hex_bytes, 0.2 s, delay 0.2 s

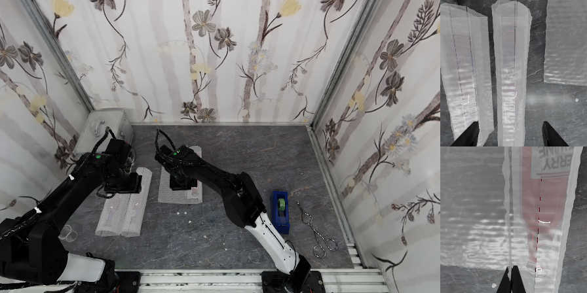R -130 820 457, 0 99 15, 100 -1 7, 3. L -325 749 408, 0 98 21, 100 0 2, 68. Camera 883, 1 77 63, 100 -1 0

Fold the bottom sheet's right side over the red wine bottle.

7FB7FC7FB80B8037F2FF08008008008008008004B0
